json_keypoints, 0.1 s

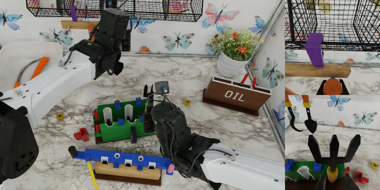R 363 -84 160, 90 15 -40, 17 -99 0, 31. L 578 41 254, 93 -1 -37, 0 -100 1, 20. Camera 1 -4 698, 59 -7 -80, -3 -100 6
{"right": {"points": [254.7, -102.4, 208.0, 358.9, -58.8, 160.2, 367.4, -109.0, 160.1]}, "left": {"points": [466.8, 41.6, 298.5, 578.4, 20.7, 254.5, 578.5, 61.0, 254.1]}}

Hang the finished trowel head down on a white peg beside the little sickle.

{"right": {"points": [254.8, -102.3, 208.2, 358.9, -58.4, 160.2, 367.5, -109.4, 160.1]}, "left": {"points": [466.8, 41.5, 298.4, 578.4, 30.6, 254.4, 578.4, 50.6, 254.2]}}
